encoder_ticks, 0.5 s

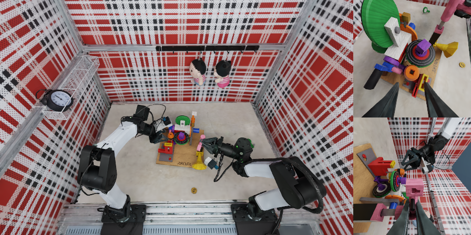R joints 19 84 19 66 -48 -89, 279 -75 204, 39 92 1, 0 -1 100, 13. L joints -13 94 70 -41 39 53, 343 116 168, 18 -69 -70, -97 -26 0, 52. Camera -126 56 880, 64 0 -77, -1 -100 0
2264,3002,2269,2794,1501,1032,13,1901,3117,2849,1586,2487,2648,52

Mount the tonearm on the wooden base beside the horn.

2265,3026,2262,2826,1502,1031,0,1901,3117,2849,1586,2487,2648,52
